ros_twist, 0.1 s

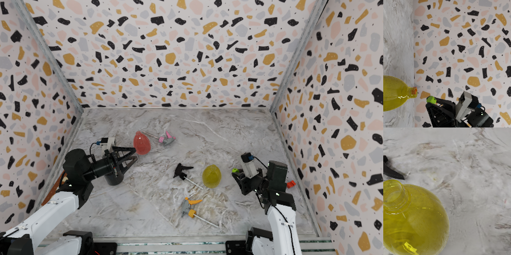R 248 -257 140, 68 48 -55, 53 -85 -9, 24. L 283 141 229, 50 -87 -7, -3 -10 99, 56. Camera -129 -60 874, 65 -2 -76, -2 -100 1

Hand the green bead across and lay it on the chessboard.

right_twist: {linear: {x: -0.023, y: 0.250, z: 0.101}, angular: {x: 0.59, y: -0.49, z: 1.16}}
right_gripper: {position: 0.011}
left_twist: {linear: {x: -0.004, y: -0.134, z: -0.034}, angular: {x: -0.07, y: 0.32, z: -0.91}}
left_gripper: {position: 0.055}
